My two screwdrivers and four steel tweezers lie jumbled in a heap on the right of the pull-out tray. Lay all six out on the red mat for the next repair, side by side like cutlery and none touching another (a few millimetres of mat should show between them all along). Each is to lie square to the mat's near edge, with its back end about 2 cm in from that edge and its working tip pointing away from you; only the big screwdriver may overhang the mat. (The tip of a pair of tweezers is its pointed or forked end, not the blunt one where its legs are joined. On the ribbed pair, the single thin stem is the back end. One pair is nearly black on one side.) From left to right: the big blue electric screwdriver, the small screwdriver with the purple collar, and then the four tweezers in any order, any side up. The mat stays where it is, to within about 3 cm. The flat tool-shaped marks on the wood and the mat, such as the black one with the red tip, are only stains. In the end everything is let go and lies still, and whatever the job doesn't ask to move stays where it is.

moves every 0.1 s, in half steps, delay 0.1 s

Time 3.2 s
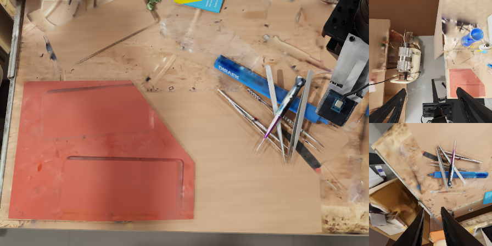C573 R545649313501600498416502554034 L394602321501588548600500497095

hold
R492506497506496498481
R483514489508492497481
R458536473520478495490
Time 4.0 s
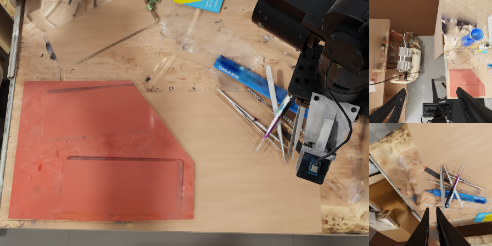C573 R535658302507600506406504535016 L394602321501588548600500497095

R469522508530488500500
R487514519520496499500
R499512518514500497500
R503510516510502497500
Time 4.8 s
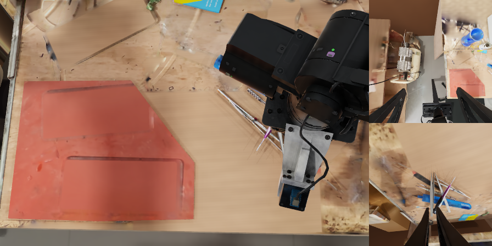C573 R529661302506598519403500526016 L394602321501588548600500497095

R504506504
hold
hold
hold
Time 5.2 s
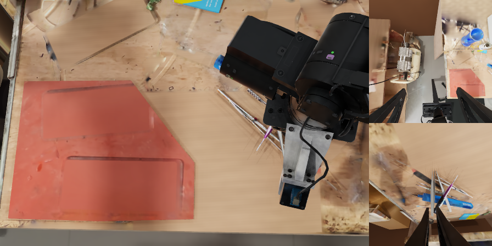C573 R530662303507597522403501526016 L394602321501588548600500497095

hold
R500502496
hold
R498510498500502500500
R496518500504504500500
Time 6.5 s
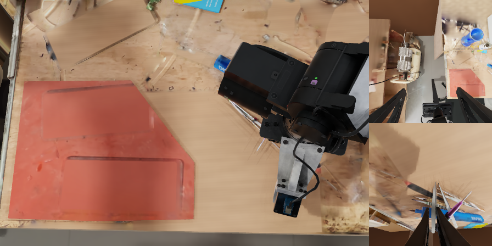C573 R530672302508597523404501528016 L394602321501588548600500497095

R494502504
R496500504
hold
hold
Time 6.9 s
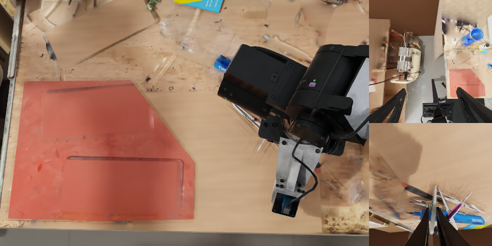C573 R529673302507597524404500528016 L394602321501588548600500497095

hold
R500498502500500500495
R500500500500500500495
R500500500500500500494
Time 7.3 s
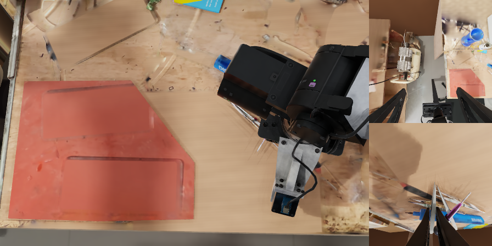C573 R529673303507597524404500528013 L394602321501588548600500497095

R500498500500500500495
R500498500500500500495
R500500500500500500495
R500500500500500500495
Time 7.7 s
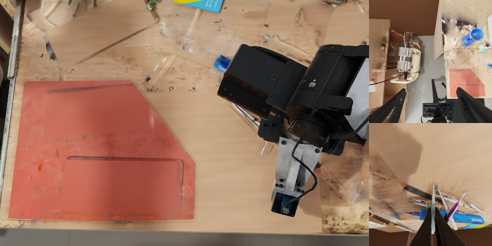C573 R529673303507597524404500528008 L394602321501588548600500497095

R500500500500500500495
R500488500500500500506
R500478500
R500446500
R500414500
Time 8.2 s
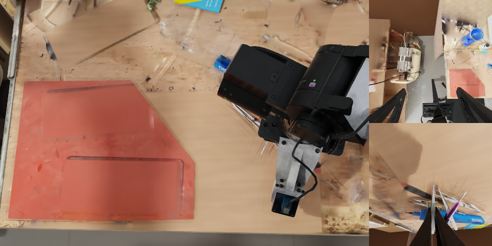C573 R529673302508597524404501528008 L394602321501588548600500497095

R496402502
R496404502
R504430498
R506452498
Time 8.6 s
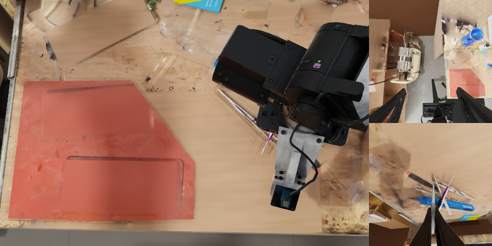C573 R528663303508597524404501528008 L394602321501588548600500497095

R506468498
R500468500
R496468502
R494468502502500506500
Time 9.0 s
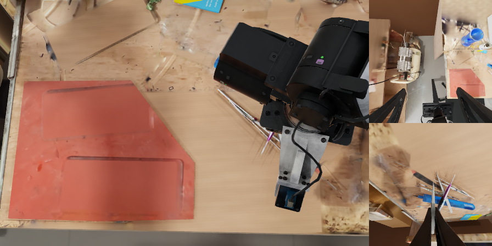C573 R530662302510597522404503528008 L394602321501588548600500497095

R494470502502500506500
R496478502
R500490500
hold
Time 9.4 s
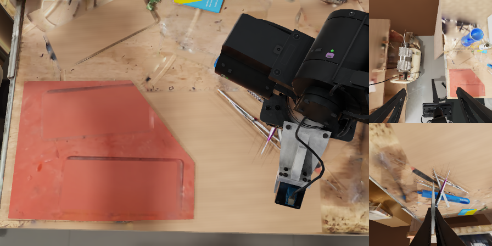C573 R529658303507597524404500528008 L394602321501588548600500497095

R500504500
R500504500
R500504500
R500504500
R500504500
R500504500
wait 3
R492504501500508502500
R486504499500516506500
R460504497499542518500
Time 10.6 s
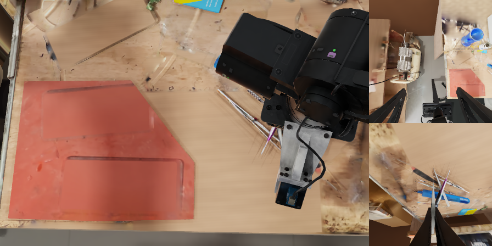C573 R529658303507597524404500529008 L394602321501588548600500497095

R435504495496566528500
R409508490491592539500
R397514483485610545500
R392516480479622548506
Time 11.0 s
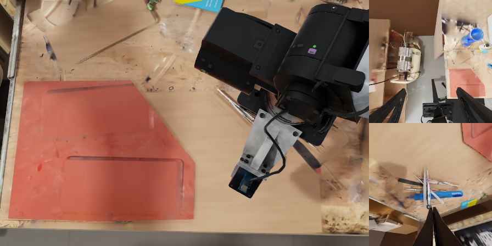C573 R520656303501597523418487556004 L394602321501588548600500497095

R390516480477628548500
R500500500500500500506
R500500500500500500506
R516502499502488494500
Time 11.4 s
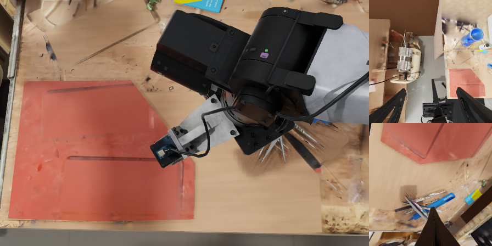C573 R509657302494598520447480583000 L394602321501588548600500497095

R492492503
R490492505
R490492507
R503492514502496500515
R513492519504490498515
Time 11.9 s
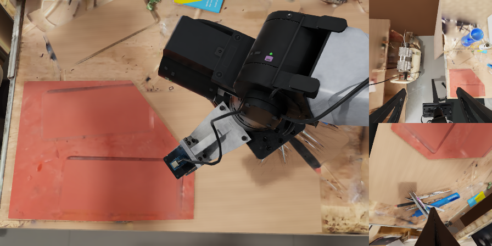C573 R511658301496598519444482581002 L394602321501588548600500497095

R547496539503470486510
R580498556502454474500
R601500563500442466500
R610500556497436462500
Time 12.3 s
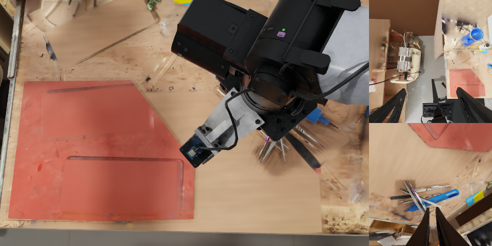C573 R516658308499598519435485574014 L394602321501588548600500497095

R585500534498444468500
R559500516496456476500
R534498502497470484500
R522498494497480490500
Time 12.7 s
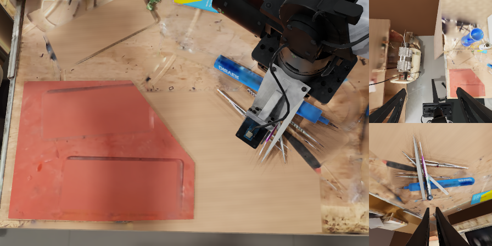C573 R528658315508598519419495559014 L394602321501588548600500497095

R516498493498488494500
R514498493498492494500
R513498491500494496500
R513498491500494496500
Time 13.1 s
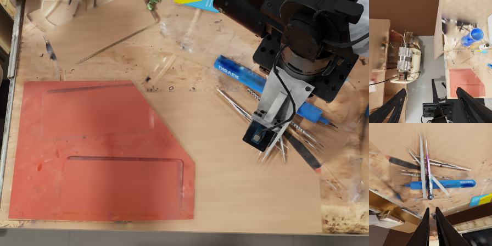C573 R528658315508598519416497555014 L394602321501588548600500497095

R512498493
R506498500
hold
hold
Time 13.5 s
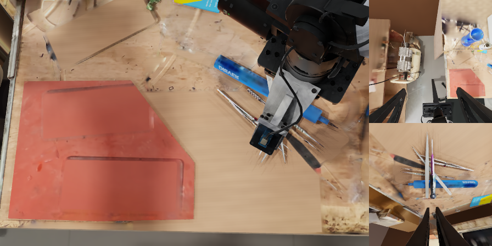C573 R530658315509598519415497553014 L394602321501588548600500497095

hold
hold
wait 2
R492502497500502500506
R483504493500502500506
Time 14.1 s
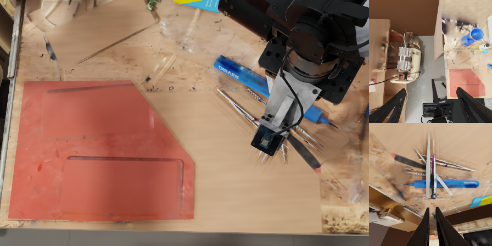C573 R530658314509598519415498552015 L394602321501588548600500497095

R479518493
R473532492502504498500
R475546494
R480560497
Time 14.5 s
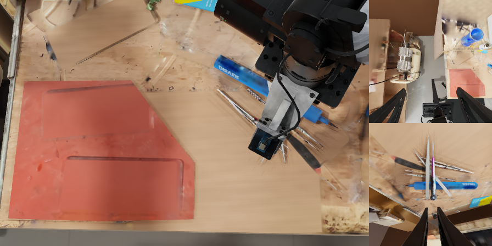C573 R529658313509598520415497552019 L394602321501588548600500497095

R488566501
R492564503
R490552503
R488544505
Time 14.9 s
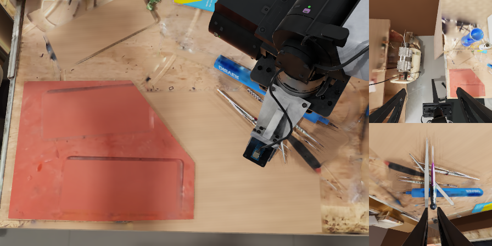C573 R528664313510597520415498552019 L394602321501588548600500497095

R490536503
R492532501
R494532500
R494530498
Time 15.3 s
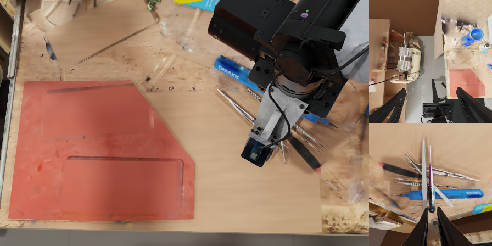C573 R527665313509597521415497552019 L394602321501588548600500497095

R494530498
R496530498
R496524498
R496512498
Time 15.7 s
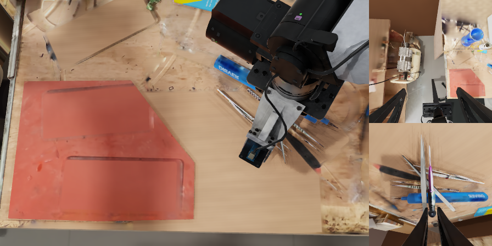C573 R527668313510597520415498553020 L394602321501588548600500497095

R496502500
hold
hold
R498500500498498502495
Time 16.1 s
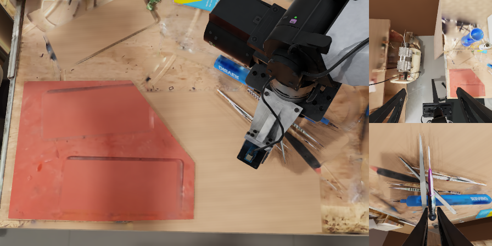C573 R527669313511597520416499554020 L394602321501588548600500497095

R498500500498498502495
R498500500498498502491
R498500502500500500492
R498500502500500500492
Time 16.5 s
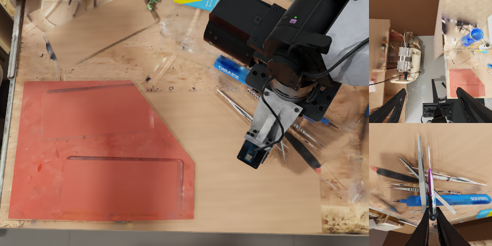C573 R527669313511597520416499554015 L394602321501588548600500497095

R498500502500500500495
R498500502500500500505
R498492500
R498482500
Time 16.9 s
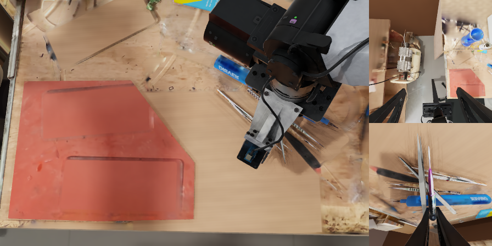C573 R527669313511597520416499554015 L394602321501588548600500497095

R498456500
R500430500
R504426498
R510432493
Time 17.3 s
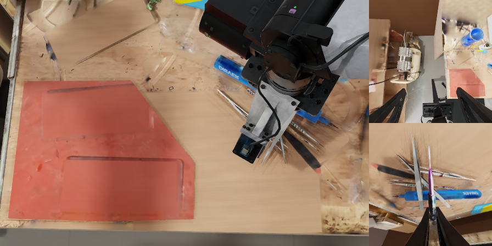C573 R525664315510597521416497554015 L394602321501588548600500497095

R517454489
R517466489
R513472491
R510472493
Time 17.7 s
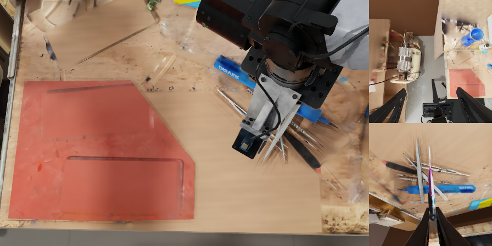C573 R526660314511597520416499554015 L394602321501588548600500497095

R508472495
R504472498
R502476498
R500480500
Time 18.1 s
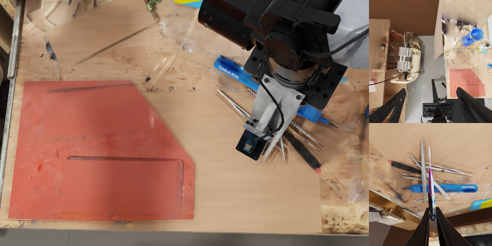C573 R527659313513597519416500554015 L394602321501588548600500497095

R500490500
hold
R498504500
R498504500
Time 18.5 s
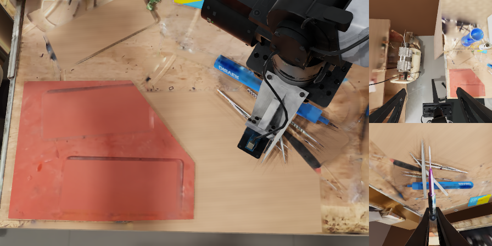C573 R527656313511597520416498554015 L394602321501588548600500497095

R498504500
R498504500
R498504500
R498504502
R498504500
hold
R500504500
R500504500
R492504497500506504500
R481504493501514508500
R453504481499542520500
R424504471498566530500
R395508461495594540500
R384516452489612547500
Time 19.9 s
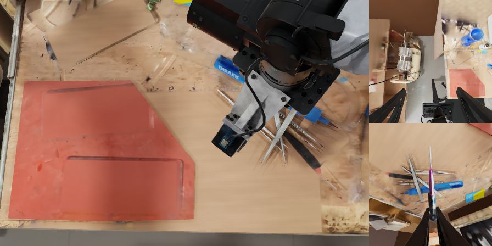C573 R520655311505598520427490568015 L394602321501588548600500497095

R380520448483626547500
R380518448477632550500
R374514453474636550500
R374514453469638548500
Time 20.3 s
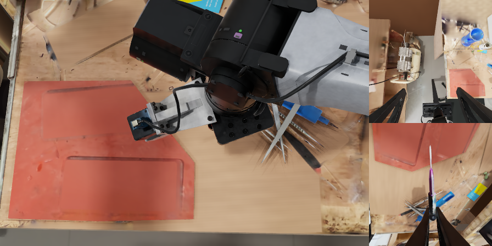C573 R501655303493598516477483596015 L394602321501588548600500497095

R372514453463638547500
R372516451459636547500
R376516451453634543500
R374514453449632542500
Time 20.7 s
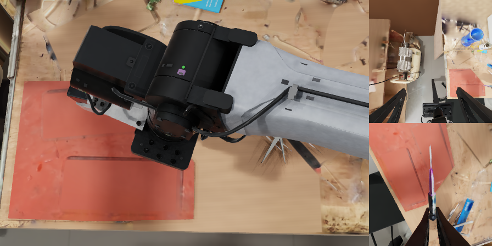C573 R482656295479597511540498592015 L394602321501588548600500497095

R377512457447626540500
R387516456442620536500
R401524457442610534500
R407530459440602534500
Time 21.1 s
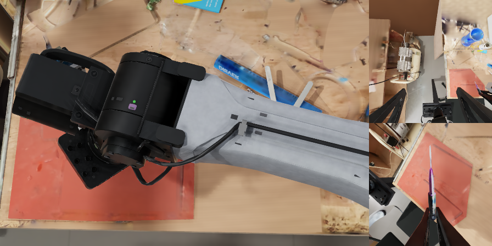C573 R462655288463593507580528552015 L394602321501588548600500497095

R425548467448586526500
R424558479458572523500
R441570492471550514500
R456576499481532509500
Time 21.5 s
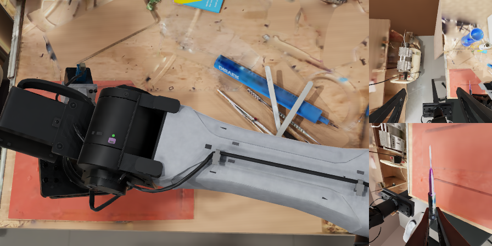C573 R453661282456590502589544509015 L394602321501588548600500497095

R474568502488520503500
R478556504494512502500
R480548505496506502500
R482540503
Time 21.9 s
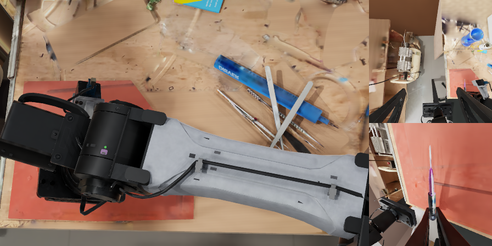C573 R451670282457590501590543497015 L394602321501588548600500497095

R486526503
R486516505
R488516505
R488514505
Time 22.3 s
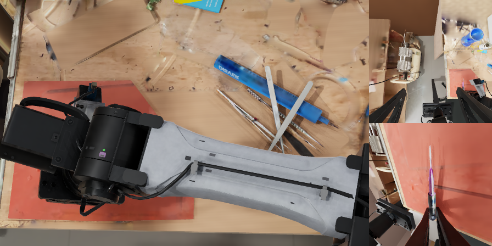C573 R450672282457590500590543497015 L394602321501588548600500497095

R488514505
R488512505
R490512505
R494514504
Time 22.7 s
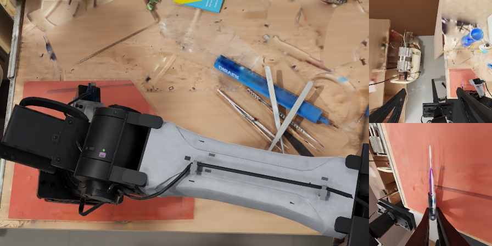C573 R449672282455590501589545496015 L394602321501588548600500497095

R498516502
R502516502
R502508502
R502508500
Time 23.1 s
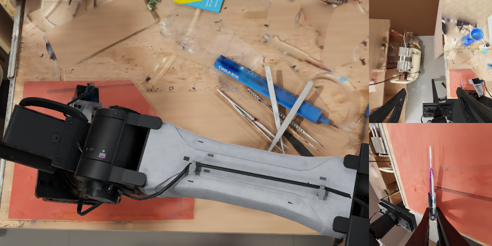C573 R449673282454589501589546496015 L394602321501588548600500497095

R502508500
R502508500
R502508500
R502508500
R502508500
R502508500
R502508500
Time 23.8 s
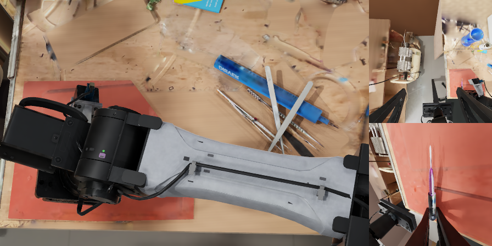C573 R449673282454589501589546496015 L394602321501588548600500497095

R502508500
R502506500500500500514
R502504500500500502505
hold
R508498497500500498495
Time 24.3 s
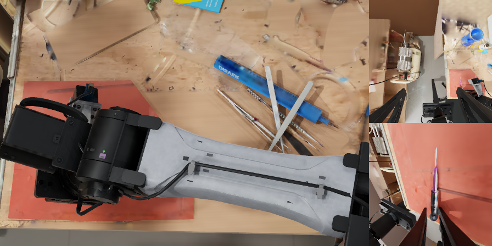C573 R448673282453588501588547496022 L394602321501588548600500497095

R504494498
R504490500
R504478498502500502500
R504464498
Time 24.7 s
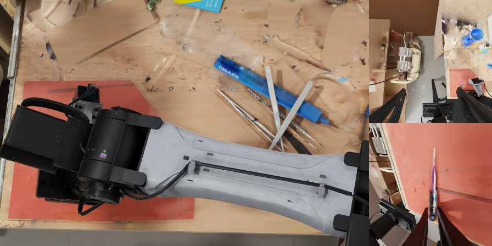C573 R448673282453589501588547496020 L394602321501588548600500497095

R504432498503500508500
R502400498503500512500
R502376500505500518500
R502350500506500522500
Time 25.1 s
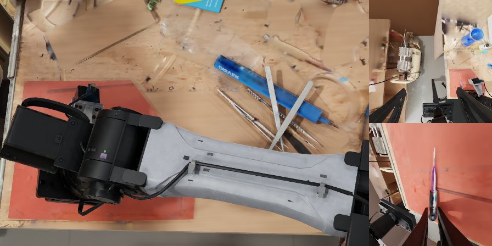C573 R448673282453588501588547496019 L394602321501588548600500497095

R508350501509496519500
R506358506511490517500
R537388515522472502500
R564414525531452488500
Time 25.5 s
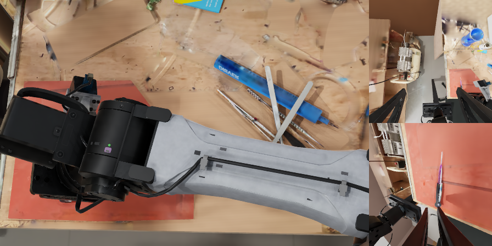C573 R449664282451587501587549498019 L394602321501588548600500497095

R599420533542426475500
R622414549550408468500
R636412556552394470500
R638414556552386474500
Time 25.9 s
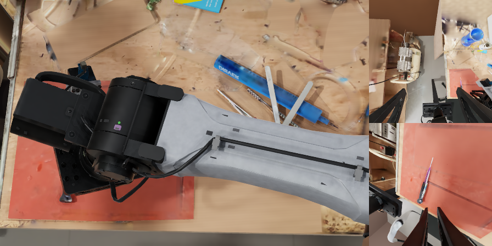C573 R461664286464593500588534533019 L394602321501588548600500497095

R642420552551378478500
R636422552551372482500
R634426555547364485500
R629428561545360485500
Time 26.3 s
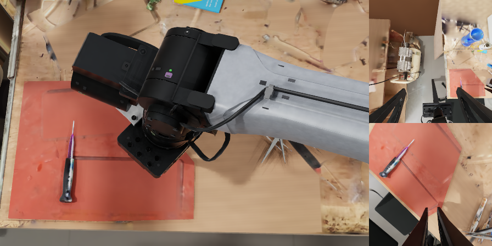C573 R485663293481598500560512579019 L394602321501588548600500497095

R627440563539356485500
R631452561535356481500
R632462557529354480500
R632466555525352478500
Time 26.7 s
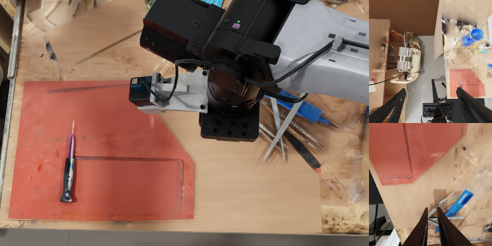C573 R506662303492600502500498600019 L394602321501588548600500497095

R624468549519360481500
R616468546515368481500
R591470536513390485500
R570470527509408489500
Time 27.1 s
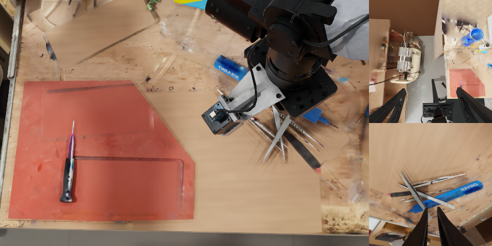C573 R525666311502600503442499582019 L394602321501588548600500497095

R543464515508436495500
R527458506508458499500
R516454503508474503500
R514452499506484504500
